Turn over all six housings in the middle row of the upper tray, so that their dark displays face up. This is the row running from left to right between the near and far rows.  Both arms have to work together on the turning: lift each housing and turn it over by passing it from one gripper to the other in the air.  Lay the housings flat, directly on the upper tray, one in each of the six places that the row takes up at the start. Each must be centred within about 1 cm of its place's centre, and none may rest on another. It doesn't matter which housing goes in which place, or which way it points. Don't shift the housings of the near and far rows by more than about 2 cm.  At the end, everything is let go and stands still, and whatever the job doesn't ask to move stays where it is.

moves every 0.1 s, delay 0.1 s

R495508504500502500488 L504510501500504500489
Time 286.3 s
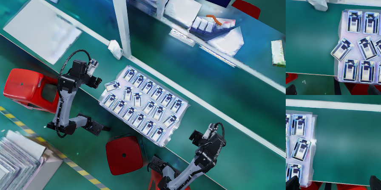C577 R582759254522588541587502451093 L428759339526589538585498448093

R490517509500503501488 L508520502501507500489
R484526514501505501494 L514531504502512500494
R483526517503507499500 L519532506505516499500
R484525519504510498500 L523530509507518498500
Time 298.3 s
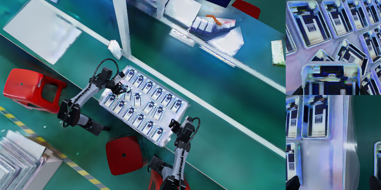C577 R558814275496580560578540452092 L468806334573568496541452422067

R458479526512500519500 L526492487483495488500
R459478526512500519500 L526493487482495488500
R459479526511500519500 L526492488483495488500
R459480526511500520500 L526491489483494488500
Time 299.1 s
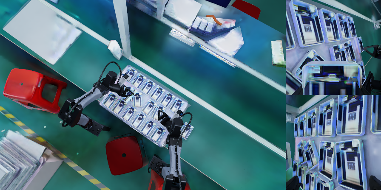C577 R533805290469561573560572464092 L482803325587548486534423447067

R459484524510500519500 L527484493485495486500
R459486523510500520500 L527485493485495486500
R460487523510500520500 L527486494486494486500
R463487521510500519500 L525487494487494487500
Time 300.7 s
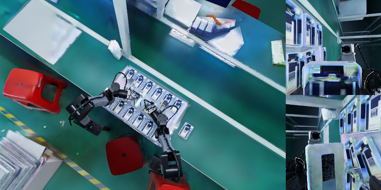C577 R505799309447522582519597486092 L498798316598513485511401488067

R491492498510497516500 L506490505493493489500
R493488497512497518500 L505487507493493488500
R494489496510497514500 L504490506496494491500
R496488494507498509500 L503492506498495494500
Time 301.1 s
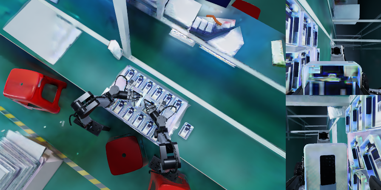C577 R503801310444510582506599492092 L499799315599505488505400499067

R496484494506498506500 L503490505500496495500
R497489495505499504500 L503493505501497496500
R498493495503499502500 L502495504501497497500
R498497495 L502497504501497498500
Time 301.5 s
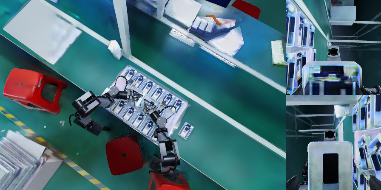C577 R503798310443503582501600497092 L499797316599501489501400500067

R499500496 L502499504500497499500
R499500497 L502501503
R499499498 L501501502
hold
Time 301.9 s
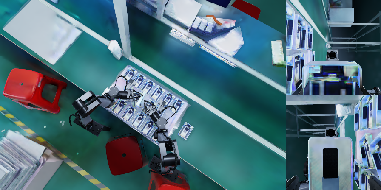C577 R503798309443502582500600498092 L499797316600500491500400500067

hold
hold
hold
R493498501
R489498502
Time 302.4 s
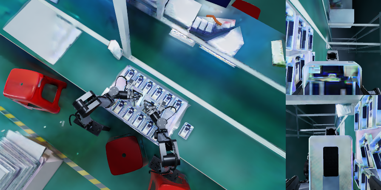C577 R503798309443502582500600498092 L499797317600500492500400500067

R487497504
R490497506
R494496509500503500500
R496497510500504500500
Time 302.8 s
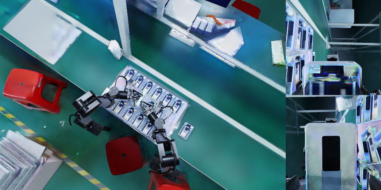C577 R497798307440501580500600498092 L499797317600500492500400500067

R496498509499504500500
R496499509499504500500
R498500509499503500500
R500500509499503500500
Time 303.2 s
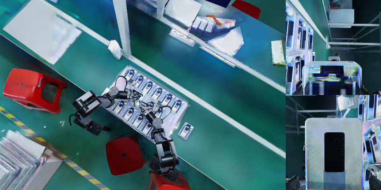C577 R495797308440501580500600499092 L499797317600500492500400500067

R503501508498503500500
R503503507498503500500
R503503507498503500500
R503502507499503500500
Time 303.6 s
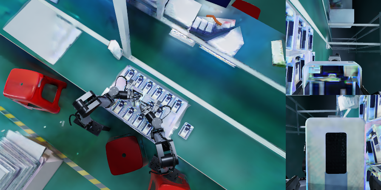C577 R494796309440501580500600499092 L499797317600500492500400500067

R502502506
R502503504
R501504502
R500504501
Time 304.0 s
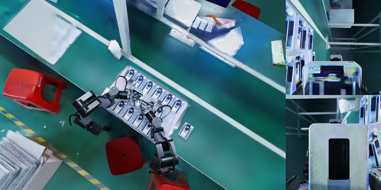C577 R495796310442501582500600499092 L499797317600500492500400500067

R500503500
hold
hold
hold
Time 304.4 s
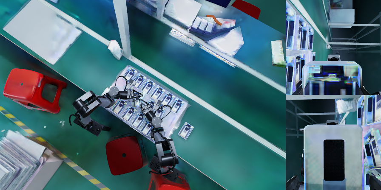C577 R495797310443502582500600498092 L499797317600500492501400500067

hold
R500499500500500500469
R500500500500500500469
R499500500500500500483
R500500500500500500494
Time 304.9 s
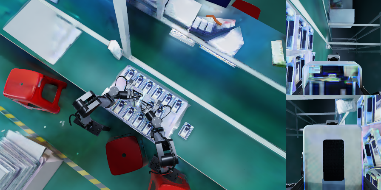C577 R495797310443502582500600497067 L499797317600500492500400500067

R500500500500500500494
R500500500500500500494
R500499500500500500504 L500499500501500499527
L500499500501500499527
R504500497 L491499505501500499517
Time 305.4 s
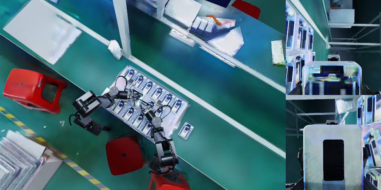C577 R495797310443502582500600497067 L499797317600500492500400500084

R509499494 L482499510
R514500491498500495500 L478500510
R517500487495500490500 L477501508
R524496483493501484500 L483502499
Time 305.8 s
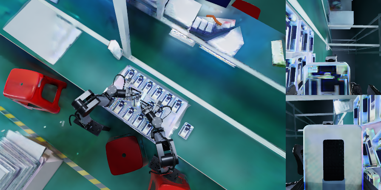C577 R497799309443506582502600494067 L496797320600500494500400500092

R528495479492501479500 L487502494
R532505474488501475500 L488502493
R535517471484501473500 L488502494
R536528468480500472500 L490501496
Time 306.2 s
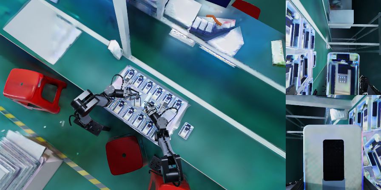C577 R506792305449518584518598490067 L493797319600500492500400500092

R536532468480500472500 L491501497
R536531468481500472500 L493501497
R537527468482500472500 L494501498
R539523469483501472500 L494501499
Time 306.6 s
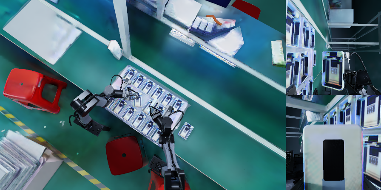C577 R517799297458545579541587473067 L492797319600500492500400500092

R541520469484501472500 L495501499
R542519469485501472500 L495501499
R542518468485501472500 L496501499
R542517468485501472500 L497500499
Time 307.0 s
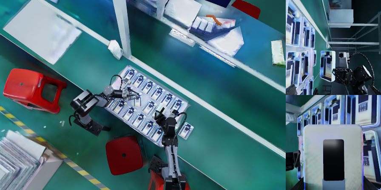C577 R528805289474565571560569459067 L491798319600500492500400500092

R543515468485501472500
R541513471485501472500
R538512473485502471500
R530511478486502471500
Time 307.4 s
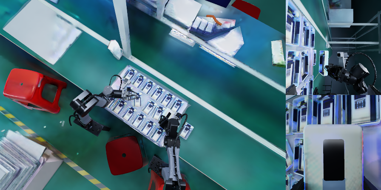C577 R539810281493579561574545450067 L490797319600499491499400499092

R525511482486502472500
R517510488488502476500
R514509492489503480500
R512514494490502486500
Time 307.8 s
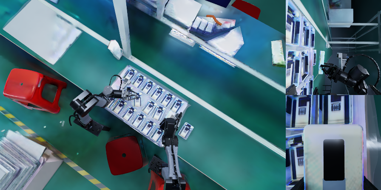C577 R544814277514585550581519445067 L490797318600499491499400499092

R510516495490502491500
R509514495492502494500
R506512496493501496500
R505509497494500497500
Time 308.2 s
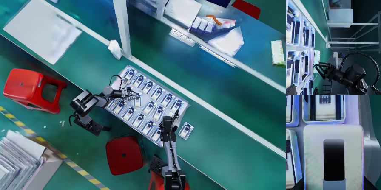C577 R546819276521588542582507443067 L490797319600499491499400499092

R504509497494500498500
R503508497494500498500
R503506497495500498500
R503506497495500498500
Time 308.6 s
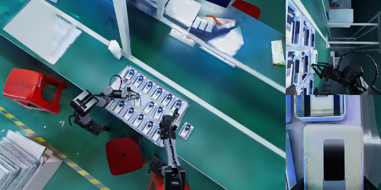C577 R546823277522590538582504443067 L490797319600499491499400499092

R503507496495500498500
R503507496495500498500
R503504496496500498500
R503501496497500498500
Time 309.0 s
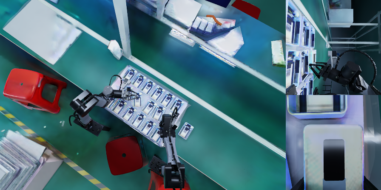C577 R546825277522591534582502443067 L490797319600499491499400499092

R503499497
R503499496
R503499496
R503500495
R503500496
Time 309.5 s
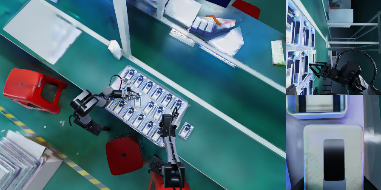C577 R547825277522592534582502443067 L490797319600499491499400499092

R502500497
R501499498
R501500499
hold
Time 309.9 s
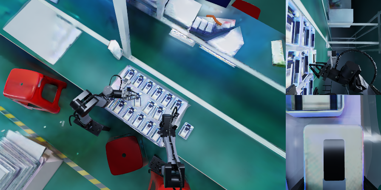C577 R547825276523592532582499443067 L490797319600499491499400499092

hold
hold
R500499500501500500514
R500499501501500500512
R500490501504500500508
